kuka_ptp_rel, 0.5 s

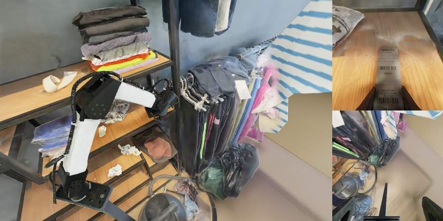R joints -12 77 99 -85 -6 -10, 274 -445 595, 46 0 -89, -1 -100 -1, 94. L joints -32 129 84 -23 -52 -64, 467 264 313, 61 54 -57, 67 -74 1, 34. Camera -85 9 840, 70 21 -68, 21 -97 -9

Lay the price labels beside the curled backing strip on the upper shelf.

L: PTP_REL {A1 -1.52, A2 -0.14, A3 0.14, A4 -2.30, A5 -0.39, A6 -2.50}
L: GRIP(29.0)
